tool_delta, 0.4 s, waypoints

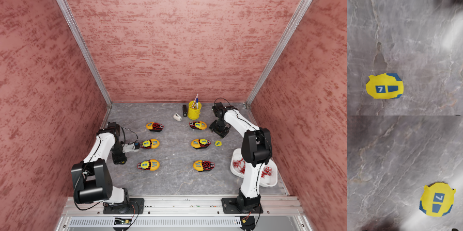R 292 814 508, 6 100 6, 70 0 -71, 63. L -290 808 341, 0 100 -3, 36 -3 -93, 68. Camera 888, 1 77 63, 100 -1 0

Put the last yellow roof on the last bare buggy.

R493525489498492510501 L487481496503501499501
